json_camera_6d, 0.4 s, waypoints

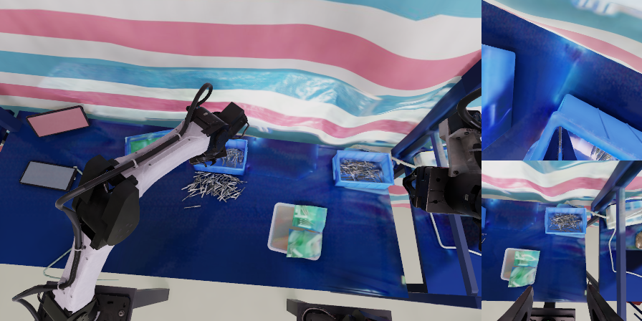R 314 38 481, 3 -8 100, 100 5 -3, 51. L -114 -20 821, -27 12 95, 93 -21 29, 2. Camera 763, 0 -40 -92
{"right": {"position": [0.314, 0.038, 0.481], "rotation": [0.046, -0.996, -0.080, 0.998, 0.048, -0.027], "gripper": 0.051}, "left": {"position": [-0.114, -0.020, 0.821], "rotation": [-0.239, -0.969, 0.059, 0.933, -0.212, 0.291], "gripper": 0.002}}

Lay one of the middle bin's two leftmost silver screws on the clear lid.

{"right": {"position": [0.314, 0.038, 0.481], "rotation": [0.046, -0.996, -0.082, 0.998, 0.048, -0.027], "gripper": 0.051}, "left": {"position": [-0.096, -0.067, 0.729], "rotation": [-0.205, -0.978, 0.034, 0.953, -0.192, 0.235], "gripper": 0.000}}
